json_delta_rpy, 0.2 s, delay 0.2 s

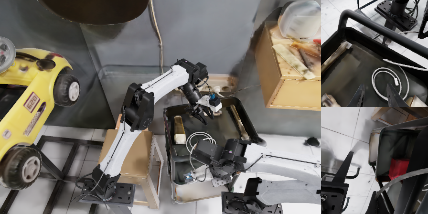R 80 -119 71, 18 12 -98, 91 35 21, 2. L 280 -108 130, -48 -55 -68, -76 65 0, 35. Camera -247 -16 887, 60 11 -79, 10 -99 -6

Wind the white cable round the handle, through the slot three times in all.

{"right": {"position": {"x": 3.2, "y": -0.4, "z": -0.3}, "rotation": {"roll": 0.2, "pitch": 0.0, "yaw": 1.7}, "grip": 0.00}, "left": {"position": {"x": -4.8, "y": -2.3, "z": -2.1}, "rotation": {"roll": 0.3, "pitch": -0.2, "yaw": -1.1}}}
